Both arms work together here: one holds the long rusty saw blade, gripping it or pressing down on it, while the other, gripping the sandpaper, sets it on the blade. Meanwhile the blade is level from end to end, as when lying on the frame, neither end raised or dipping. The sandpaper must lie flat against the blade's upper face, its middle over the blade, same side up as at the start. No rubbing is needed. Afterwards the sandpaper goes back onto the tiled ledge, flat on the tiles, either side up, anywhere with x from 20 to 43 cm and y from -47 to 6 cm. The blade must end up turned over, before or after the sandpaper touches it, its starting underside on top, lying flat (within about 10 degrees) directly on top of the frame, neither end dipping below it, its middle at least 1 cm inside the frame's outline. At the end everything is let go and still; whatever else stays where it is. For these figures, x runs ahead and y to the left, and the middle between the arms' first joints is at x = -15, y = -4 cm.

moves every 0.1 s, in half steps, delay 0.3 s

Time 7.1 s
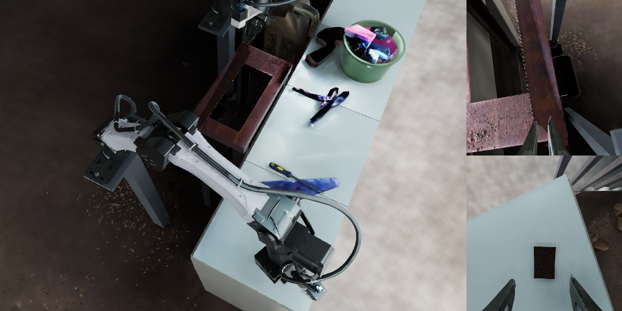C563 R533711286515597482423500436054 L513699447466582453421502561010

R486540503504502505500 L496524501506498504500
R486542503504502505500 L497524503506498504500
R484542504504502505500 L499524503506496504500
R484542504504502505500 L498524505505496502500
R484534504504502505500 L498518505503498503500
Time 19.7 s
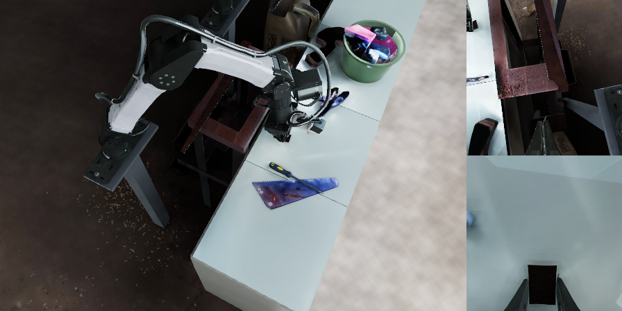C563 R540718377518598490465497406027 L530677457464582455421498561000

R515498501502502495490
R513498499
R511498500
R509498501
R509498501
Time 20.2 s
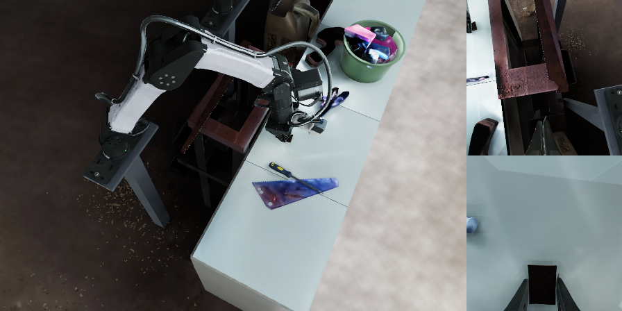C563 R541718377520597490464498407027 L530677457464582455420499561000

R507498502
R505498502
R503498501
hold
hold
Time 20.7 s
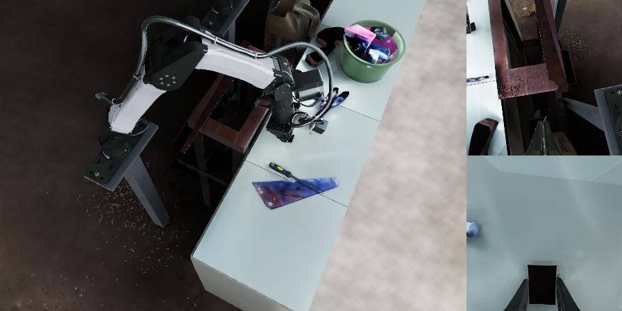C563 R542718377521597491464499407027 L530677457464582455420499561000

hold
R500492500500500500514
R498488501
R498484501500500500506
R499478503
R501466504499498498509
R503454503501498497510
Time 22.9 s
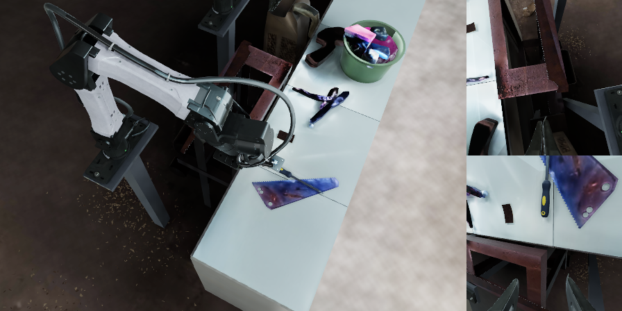C563 R509690350533589532457544421047 L530677457464582455420498561000

R389492495551478436500
R410508506538482436500
R430516512522484438500
R454510520505486447500
R467506521499488458500
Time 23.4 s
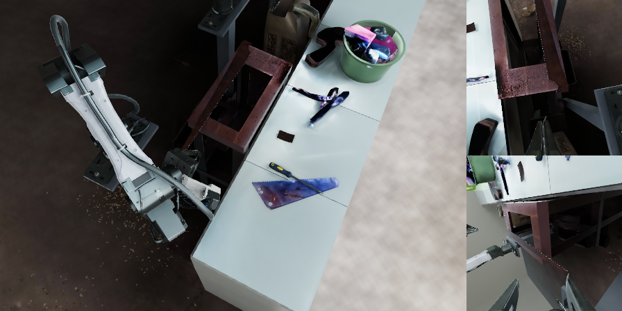C563 R479691344544557570464582456047 L530677457464582455420498561000

R486496518495492470500
R494490513494494479500
R500488511494496485500
R501488508496498489500
R501488508496500491500
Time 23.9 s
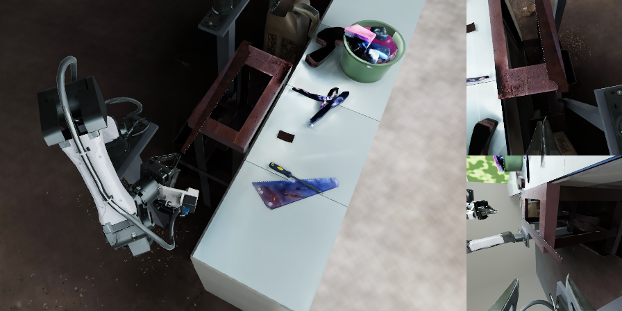C563 R470695345551538577484592465047 L530677457464582455420498561000

R501486508497500493500
R500488506496502495500
R501490504496502495500
R503492501494502496500
R502494499
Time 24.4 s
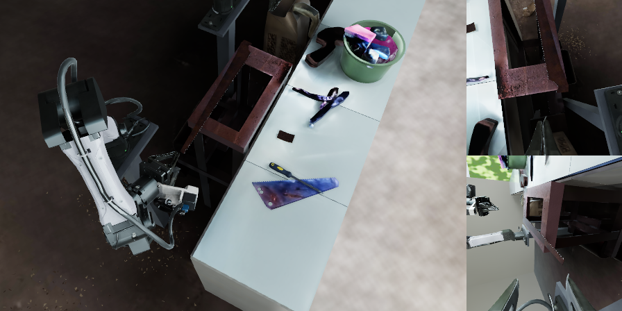C563 R470694346551536578488593465047 L530677457464582455420498561000

hold
hold
hold
hold
R495516504513496499493
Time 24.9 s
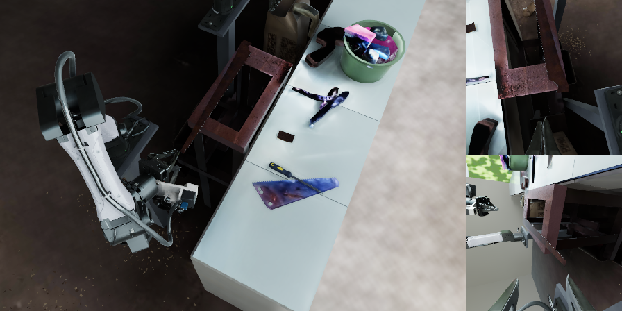C563 R470693346553537577490592462047 L530677457464582455420498561000

R488534509525492497493
R483558517542486493493
R479574525551482489500
R487574545550480485494
R497570559540480483495
R512544566521486483500
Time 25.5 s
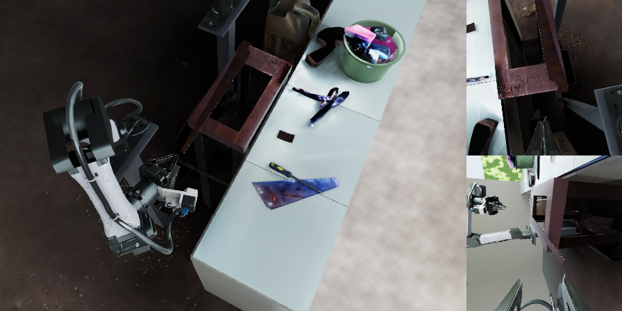C563 R469698348551523583491597479039 L530677457464582455420498561000

R525524572506490487500
R533510571499496492500
R537506569
R533504554501502497493
R528504541499504498493
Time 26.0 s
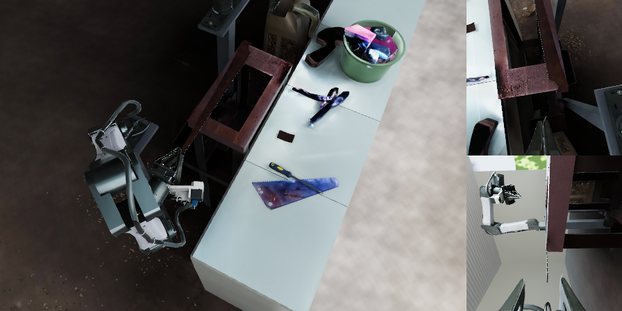C563 R470708361544500590498600501034 L530677457464582455420498561000

R520506525499504498493
R515504516
R508504510499500498490
R503504507497498499491
R498504507497496499495
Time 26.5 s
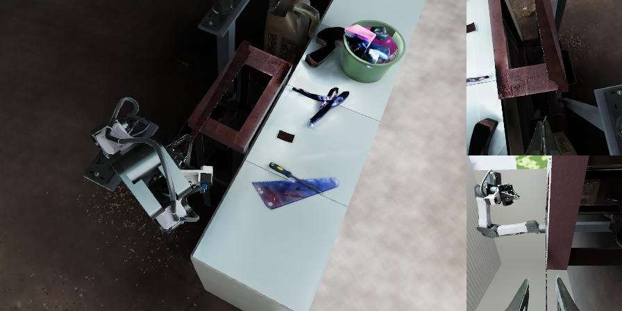C563 R475708370545499589499600501025 L530677457464582455420498561000

R497504508
R496504506
R496504506
R496502506500496500484
R496502506500496500484
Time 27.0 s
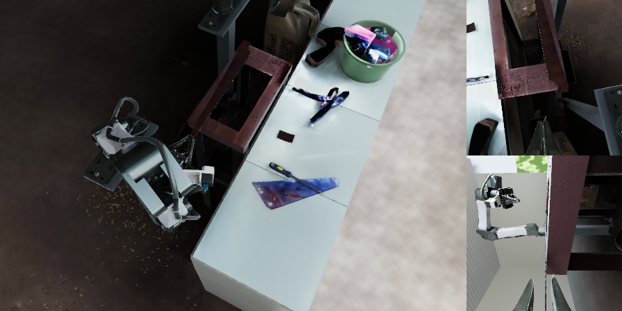C563 R476708370546500589499600501016 L530677457464582455420498561000

hold
hold
hold
hold
hold
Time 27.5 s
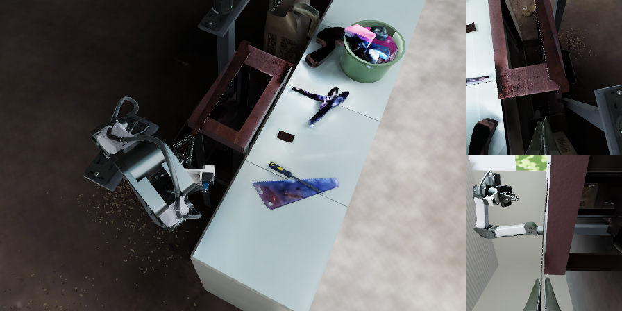C563 R476709371545500589500600500003 L530677457464582455420498561000

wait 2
R498488501
R498476501
R500462500505500509497
R500456500509500518497
R500462500521500545497
R500472500533500571497
R498484501550500603497
R496492501562500624497
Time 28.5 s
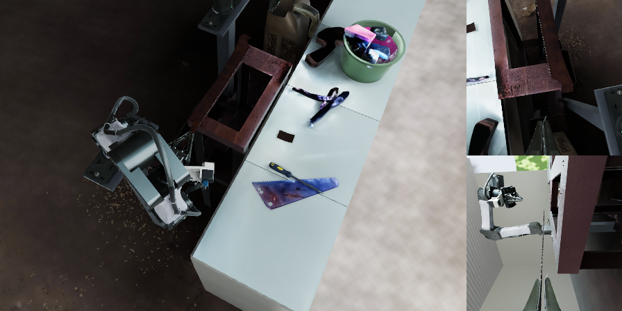C563 R476703371545500589495600503003 L530677457464582455420498561000

R498496501570500640497
R498496501574500650497
R498496501578502656497
R498496501580502660497
R497496499580502660497
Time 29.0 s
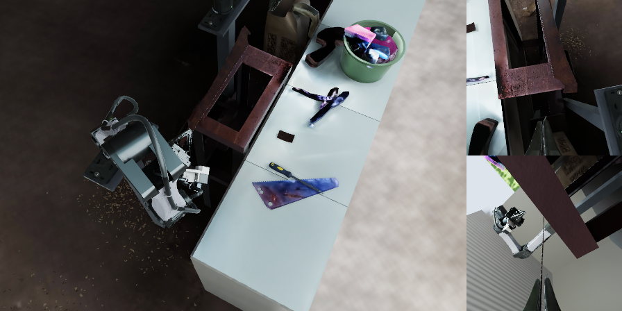C563 R476701371544500590443578528003 L530677457464582455420498561000

R499498498578502661497
R499498498578502661497
R499498498577502659497
R499502496574502651497
R497504497572502646497
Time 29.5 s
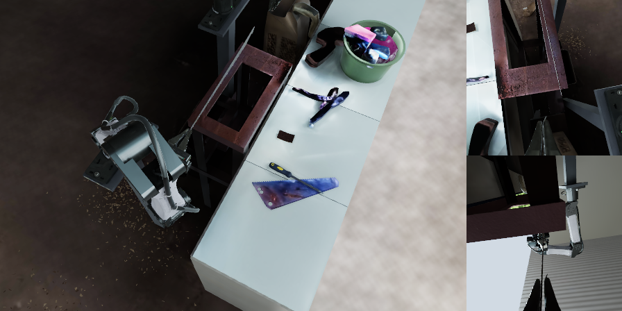C563 R476701371544500590412483544003 L530677457464582455420498561000

R497514499562502624497
R497524499554502608497
R497530499541502579497
R497532499531502559497
R499532498520502535497
